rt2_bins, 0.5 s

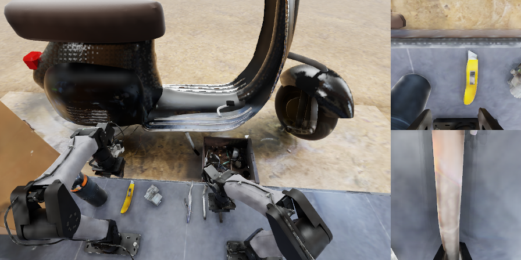R 151 -147 180, -3 -4 -100, 8 -100 3, 14. L 227 300 289, -5 -1 -100, 0 -100 1, 52. Camera -87 -55 974, 65 4 -76, 6 -100 0

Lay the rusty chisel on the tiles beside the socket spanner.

0 128 128 128 128 128 128 255 128 128 128 128 128 128 111
